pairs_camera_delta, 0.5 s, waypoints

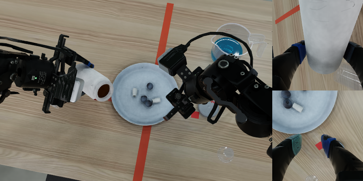R 103 15 628, -18 17 97, 73 -64 25, 29. L -112 -28 621, 68 4 73, -30 93 23, 50. Camera 656, 0 -39 -92

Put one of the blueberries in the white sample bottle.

R: position x=-47 y=+8 z=+1 rotation rx=+6.2 ry=-3.8 rz=+6.6 grip=-1 | L: position x=-4 y=-2 z=+1 rotation rx=-5.9 ry=+8.0 rz=-1.7 grip=-26
